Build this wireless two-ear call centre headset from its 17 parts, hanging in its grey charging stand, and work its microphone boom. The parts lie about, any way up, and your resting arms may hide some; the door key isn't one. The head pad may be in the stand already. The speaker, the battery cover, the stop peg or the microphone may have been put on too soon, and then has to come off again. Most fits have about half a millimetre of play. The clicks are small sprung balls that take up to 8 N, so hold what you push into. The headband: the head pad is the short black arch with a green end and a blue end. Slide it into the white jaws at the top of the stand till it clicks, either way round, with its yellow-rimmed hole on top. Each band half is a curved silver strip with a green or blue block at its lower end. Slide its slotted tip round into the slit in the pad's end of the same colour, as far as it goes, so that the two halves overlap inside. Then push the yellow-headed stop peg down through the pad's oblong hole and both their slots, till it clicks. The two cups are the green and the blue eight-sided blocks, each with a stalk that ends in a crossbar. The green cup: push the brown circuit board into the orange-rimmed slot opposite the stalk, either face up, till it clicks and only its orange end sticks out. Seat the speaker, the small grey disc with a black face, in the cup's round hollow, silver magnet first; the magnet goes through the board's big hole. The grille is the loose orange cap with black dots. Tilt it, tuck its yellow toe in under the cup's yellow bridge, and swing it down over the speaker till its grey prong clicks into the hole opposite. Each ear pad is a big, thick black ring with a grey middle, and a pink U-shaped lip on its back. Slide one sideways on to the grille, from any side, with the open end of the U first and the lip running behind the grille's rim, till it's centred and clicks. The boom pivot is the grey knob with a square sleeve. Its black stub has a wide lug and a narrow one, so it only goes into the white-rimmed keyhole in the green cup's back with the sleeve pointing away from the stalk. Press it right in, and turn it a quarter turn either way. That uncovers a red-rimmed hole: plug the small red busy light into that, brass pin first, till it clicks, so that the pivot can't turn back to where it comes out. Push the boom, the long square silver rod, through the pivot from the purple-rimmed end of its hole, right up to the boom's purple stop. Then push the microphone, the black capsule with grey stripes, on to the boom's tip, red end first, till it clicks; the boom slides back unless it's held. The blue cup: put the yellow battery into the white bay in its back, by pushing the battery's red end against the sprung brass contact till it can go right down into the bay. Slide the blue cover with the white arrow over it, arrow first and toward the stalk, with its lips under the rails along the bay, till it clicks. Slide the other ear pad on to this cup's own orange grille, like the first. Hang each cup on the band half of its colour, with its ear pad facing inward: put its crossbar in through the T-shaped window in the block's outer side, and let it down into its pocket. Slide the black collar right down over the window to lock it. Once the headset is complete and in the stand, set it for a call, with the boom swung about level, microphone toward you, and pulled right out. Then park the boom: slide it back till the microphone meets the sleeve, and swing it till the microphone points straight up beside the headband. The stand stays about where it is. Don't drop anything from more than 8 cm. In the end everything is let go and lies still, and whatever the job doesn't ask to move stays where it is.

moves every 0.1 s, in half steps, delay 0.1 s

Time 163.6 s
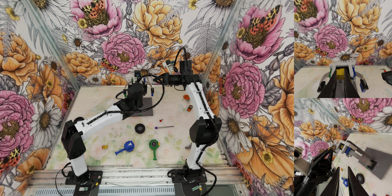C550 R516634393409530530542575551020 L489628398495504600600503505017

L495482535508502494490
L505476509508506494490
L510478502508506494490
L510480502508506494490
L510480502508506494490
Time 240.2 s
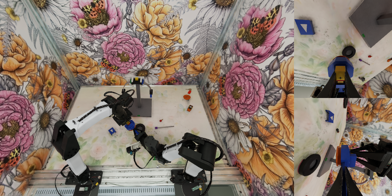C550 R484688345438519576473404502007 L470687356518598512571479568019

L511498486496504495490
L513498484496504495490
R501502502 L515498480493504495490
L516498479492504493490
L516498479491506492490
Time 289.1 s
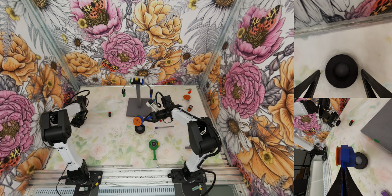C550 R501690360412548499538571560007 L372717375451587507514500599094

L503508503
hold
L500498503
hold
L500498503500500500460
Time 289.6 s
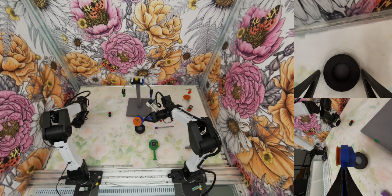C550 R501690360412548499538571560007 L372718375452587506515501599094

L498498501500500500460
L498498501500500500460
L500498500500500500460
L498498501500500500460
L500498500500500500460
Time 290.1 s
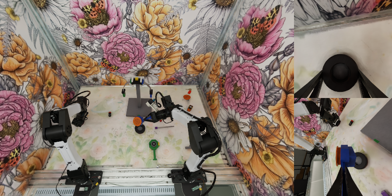C550 R501690360412548499538571560007 L372718375452587507515501599075

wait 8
L503474503497508500490
L507450505495516497490
L533432506499540496490
L561422505508560494490
L594430489511582494490
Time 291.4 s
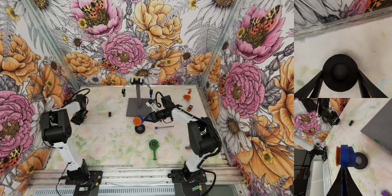C550 R501690360412548499538571560007 L376709376456588515532500595075

L619450478511596494490
L628470476510602497490
L626474481513602500490
L621472484518602503490
L621468487524602504490
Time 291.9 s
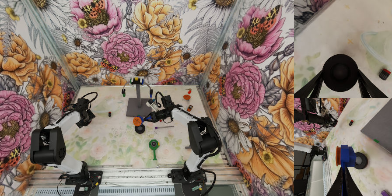C550 R501690360412548499538571560007 L397703369473589538577496564075

L621466487528602506490
L621464487530602509490
L624462487534600511490
L624462487538600513490
L622460486544598513490
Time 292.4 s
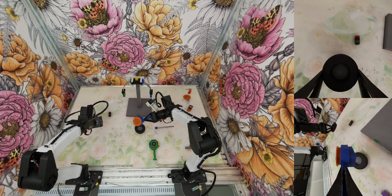C550 R501690360412548499538571560007 L419698362500581558600495507075

L621460487547598513490
L622454486553596514490
L624450487557594513490
L625448483563594514490
L625444483566592511490
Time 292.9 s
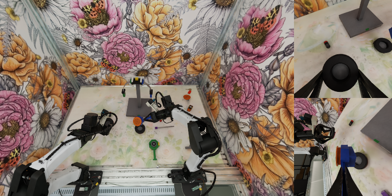C550 R501690360412548499538571560007 L441694356530568567586510450075

L626440481570590510490
L625434479574588509490
L622436473576584505490
L620440470577580502490
L602456477563566498490
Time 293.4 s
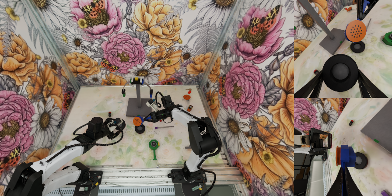C550 R501690360412548499538571560007 L464690350563548561545541421075

L587468484552552497490
L566486498532534495490
L551506505516520495490
L534500504511512494490
L524482501512508490490
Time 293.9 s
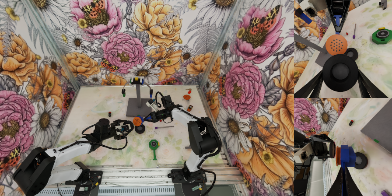C550 R501690360412548499538571560007 L472695350569547554531549418075

L520464499516508487490
L517466499514508489490
L516470497512508490490
L517472496510506490490
L515476496510506490490
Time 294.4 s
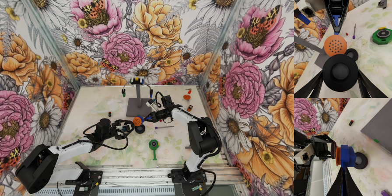C550 R501690360412548499538571560007 L473693350571544555530551420075

L510482497507504492490
L503490497503502495490
L500498497
L497502497
L497502497
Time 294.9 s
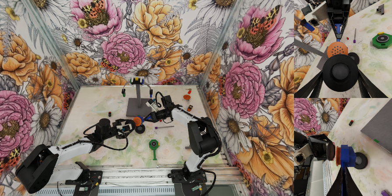C550 R501690360412548499538571560007 L474690350574539555530553421075

hold
hold
L498504501
L498504501
L500504500
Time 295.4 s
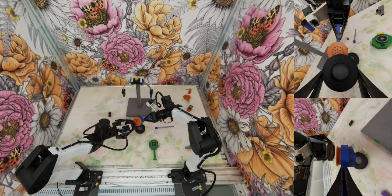C550 R501690360412548499538571560007 L474690350574539555531553421075

L500504500
L500504500
L498504501
L500504500
L499504498
L499504498
L498504501
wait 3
L502506499508508509490
L503512497514518517490
L506514501518524522490
L510510502518526522490
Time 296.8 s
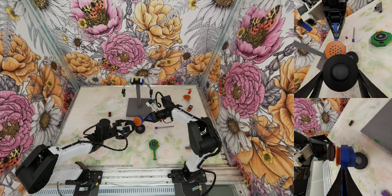C550 R501690360412548499538571560007 L474694348574544551521557420075

L510494512518520516490
L509482518517518512490
L508482517512512506490
L507488515508506504490
L508492509506504501490
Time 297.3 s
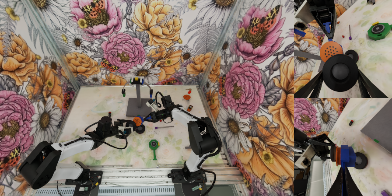C550 R501690360412548499538571560007 L475694350575545548512562423075

L508492509504504499490
L509490511504504499490
L510488512506504498490
L510484512506504498490
L510484512507504497490
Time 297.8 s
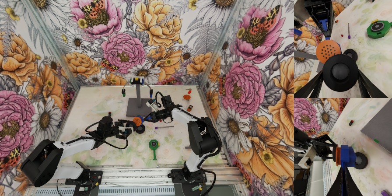C550 R501690360412548499538571560007 L475696350574548547511561422075

L510480512507504497490
L510480512507504497490
L510478512509504495490
L510476512509504495490
L509476511509504495490
L509476511509504495490
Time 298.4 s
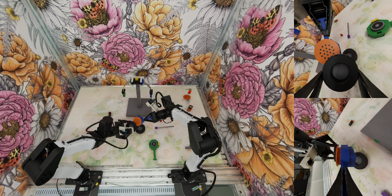C550 R501690360412548499538571560007 L476696350574548547511561422075

L508480509507502497490
L503486507506502498490
L501494504
hold
hold
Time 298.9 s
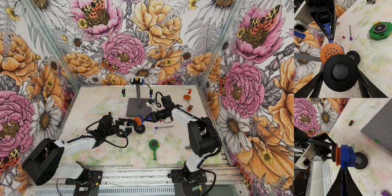C550 R501690360412548499538571560007 L477694352576545548510564424075

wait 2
L500500503
L499502506
L499502506
L499502506
L501502504
L501502504499500498490
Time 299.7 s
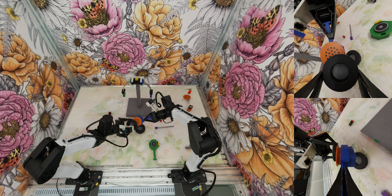C550 R501690360412548499538571560007 L476694353576545548510564424075

L503502503
L503500503
L503500503
L504500505
R499498498 L504500502
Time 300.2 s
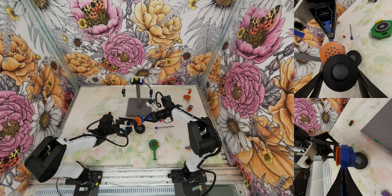C550 R501690360412548499538571560007 L477695353576545547510563423075

R497496497498498501494 L504500502
R498494494498496504493 L504498502
R497492493498496504494 L504498502
R494490492498496507494 L505498503500496500490
R492488491498494507494 L504500502
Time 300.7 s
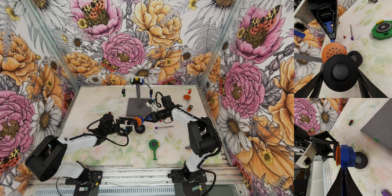C550 R501690360412548499538571559007 L477694354576544548511564424075

R494488492498494507494
R494488492498496507494
R495488494498496507493 L500502503
R495488494498496507494 L500502503
R495488494498496507494
R494488492498496507494
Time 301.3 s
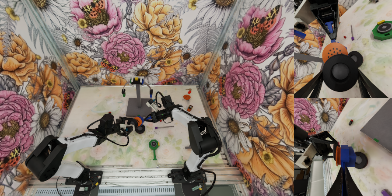C550 R502690360412548499539571559007 L478694354576544548512564424075

R494488492498496507493
R494488492499496506494
R494488492499496506494
R495490494499496506494
R495490494499496506494
R495490494499496506494
R495490494499496506494
R495492494499496506494
R495492494499496506493 L501500502
R495492494 L503498500
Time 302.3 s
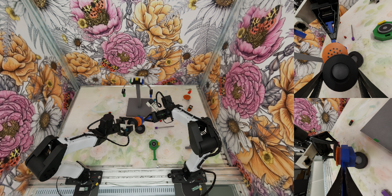C550 R502690360412548499538571559007 L478694354576544549512564424075

R494494492 L506498501
R494496492 L507496499
R494496492 L508494501500500500490
R492496491 L508494501
R492498491498496501494 L508494501
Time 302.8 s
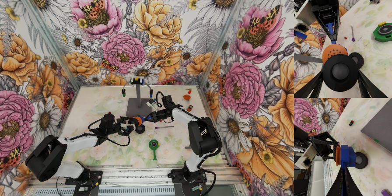C550 R502690360412547499537572559007 L479693354576544549512564424075

R492500491 L508494501500502500490
R494500492 L508492504
R494502492 L508494504499502498490
R494502492 L510492502
R494504492 L511490504499504496490
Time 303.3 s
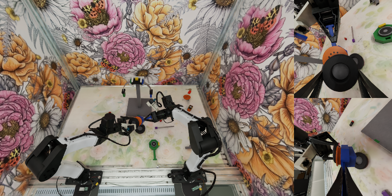C550 R502689360411546499537572559007 L480692354576544548512564424075

R495504494499498498494 L513486503
R496508495 L515486503
R496510495499500496494 L517482502503504497490
R497512497498500494494 L515482503505502496490
R500512497498500494494 L511486501
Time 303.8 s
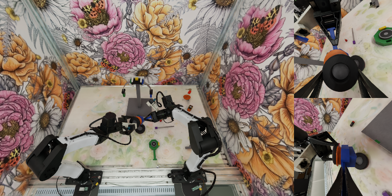C550 R502689360411546498536572559007 L482690355577543547512563424075

R499512498498500494494 L511488501
R499512498498500494494 L510486502
R499512498498500494494 L510486502
R499512498498500494494 L510486502
R499512498498500494494 L510486502
R499512498498502494494 L507488502
R499512498498502494494 L507488502
R499512498498502494494 L507488502
R500512500499502493494 L510484502505502496490
R500514500499502493494 L513478503505502496490
R500516500499502493494 L517474505505504496490
R501516502498502491494 L517472505506504495490
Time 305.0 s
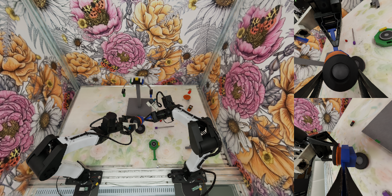C550 R502689360411546498536572559007 L483689355576543548512563424075

R503518503498504491494 L517472505506504495490
R503520503498504491494 L514472504506502495490
R504522502497504490494 L517468505506502495490
R505524503498504488494 L518466503506504495490
R505524503498504488494 L518464503508504494490
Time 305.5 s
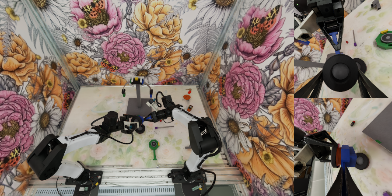C550 R501689360411545498535572560007 L485688355577543548511563424075

R505526503497506487494 L517462505509504492490
R505528503497506487493 L517460505510504490490
R505530503497506487494 L519454505511506488490
R505530503497506487494 L519454505513506487490
R505530503497506487494 L519454505513506487490
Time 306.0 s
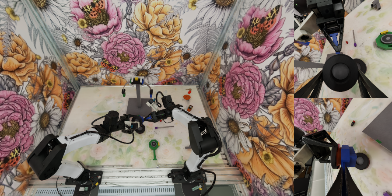C550 R501689360411545498535572560007 L485688355576545547511563423075

R505530503497506487494 L519454505513506487490
R505530503497506487494 L519454505513506487490
R505530503497506487494 L519454505513506487490
R505530503497506487494 L519454505513506487490
R505530503497506487494 L519454505513506487490
R505530503497506487494 L519454505513506487490
R505528503497506487494 L519454505513506487490
R505530503497506487494 L519454505513506487490
R523532528506514482494 L506482498503504495490
R539534551512522477494 L495512491491502502490
R535532546512520480526 L495510491493502501490
R531530542511518481526 L497508493493502501490
R526526535509514482519 L497506493
R522524531507512484500 L499498496499502498490
R550516508503504485500 L500492497
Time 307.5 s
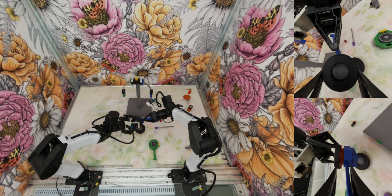C550 R501688360410544497533573560031 L485690355575547546510561421075

R577510484499496483500 L502490499
R597480524514506489500 L500488500
R608450570530518496500 L498490501503500497490
R569432588552524507500 L499490498502502496490
R530430584566524511500 L502490493498504494490
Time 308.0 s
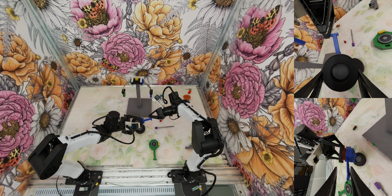C550 R512676365407536503529568568032 L485689354575547546510561422075

R497432554569518516500 L505478478490514485490
R486432540566516521500 L507468464484520477490
R480426516564510525506 L497436446476530460490
R477418500562506529506 L487406430470536447490
R475418472560498529500 L473370422470540434490
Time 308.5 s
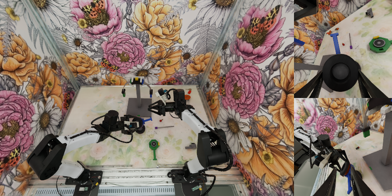C550 R505659362401512505510541591037 L485684352583541537513552415075

R475420453557494529500 L465358410468546428490
R481438451547498523500 L457356406469548427490
R488454456538502521500 L453354404472550430490
R496472488525514515500 L453370407478548438490
R498486517516524513500 L453384407484544446490
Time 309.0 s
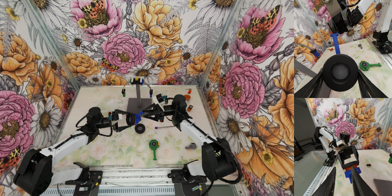C550 R499645344402498482482509598037 L476659343598506519517527405075

R480496524504526512500 L462410418492536458490
R462496520502526512500 L465436428493530469490
R456492515502524512500 L474466449495520481490
R460490520500526510500 L480490470494512489490
R476494543498534510500 L488506482495506497490
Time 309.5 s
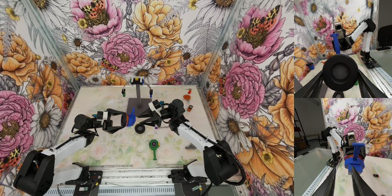C550 R492643333405496470470502595037 L470647335599485504507519402075

R488498561495540509500 L490508488
R492502573493542508500 L491510489
R495502573493542508500 L491512492
R495504573492542506500 L492514493
R495504573492542506500 L492514493
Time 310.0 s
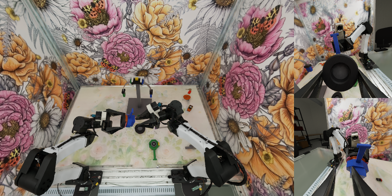C550 R491643332405496469469501595037 L470647334599485503505519402075

R494504569492540506500 L493512495
R493504562492536506500 L496504495
R494502553494532505500 L497500497
R494500543495526504500
R495496535498520504500
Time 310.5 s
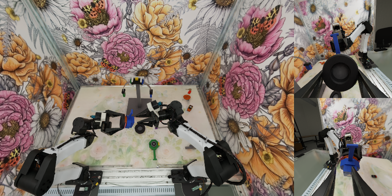C550 R491644337402494479479503598037 L469648333599485503506518402075

R496498527497516503500
R497498518497510503500
R499498511498506501500
R501498504
R500500500
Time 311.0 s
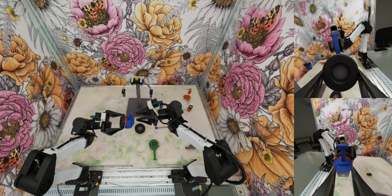C550 R490643340401493487486503599037 L469648333599485503506518402075

hold
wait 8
R483498498500506503500
R469498500498512507500
R467498504498516507500
R468498502499512506500
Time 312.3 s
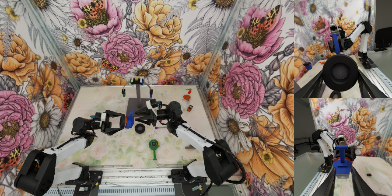C550 R487644339401491489488504599037 L469648333599485503506518402075

R475494507501510504500
R477496506501506502500
R477494503
R483490504
R484486503504502502500
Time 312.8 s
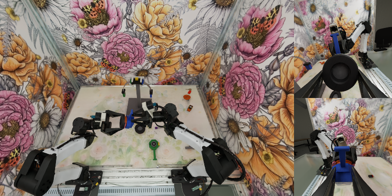C550 R483645339401491491490506599037 L469648333599485503506518402075

R483484501
R479482499505500503500
R483482501
R488482504
R494482505505502503500
